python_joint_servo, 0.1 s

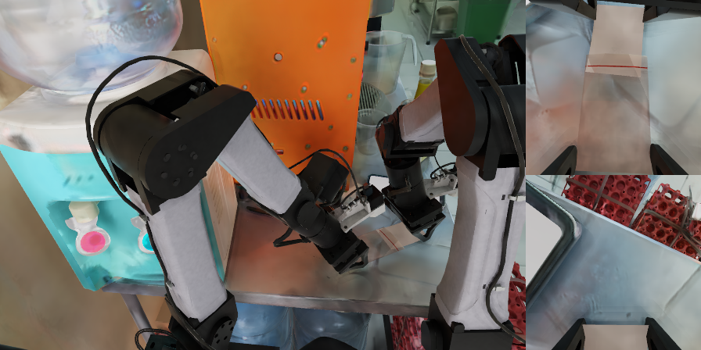R joints 7 103 57 -38 19 71, 316 -180 15, 13 -30 -94, -91 -42 1, 55. L joints -36 89 29 5 14 18, 245 -50 14, 32 -52 -80, -85 -52 0, 66. Camera -248 6 565, 78 16 -60, 14 -99 -8
right.servo_j([0.124, 1.790, 0.989, -0.664, 0.333, 1.242])
right.gripper.move(0.055)
left.servo_j([-0.632, 1.547, 0.514, 0.094, 0.242, 0.309])
left.gripper.move(0.066)

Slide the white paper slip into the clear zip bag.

right.servo_j([0.148, 1.764, 0.982, -0.715, 0.228, 1.222])
right.gripper.move(0.052)
left.gripper.move(0.064)
